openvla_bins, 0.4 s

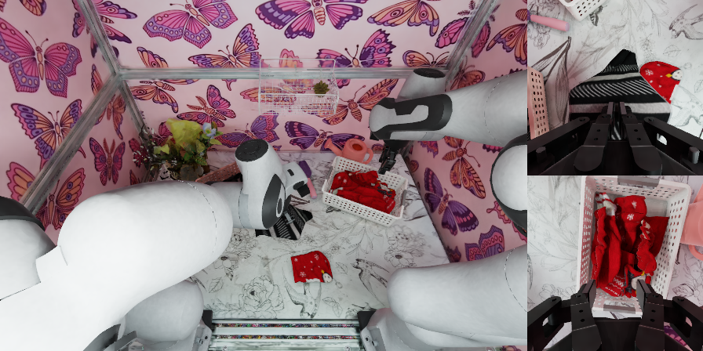R 398 -37 887, 1 64 77, 32 -73 60, 46. L 68 119 793, 28 52 80, 41 69 -59, 5. Camera 890, 0 -64 -77

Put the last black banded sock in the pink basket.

128 128 128 128 128 128 138 86 90 119 127 113 117 0
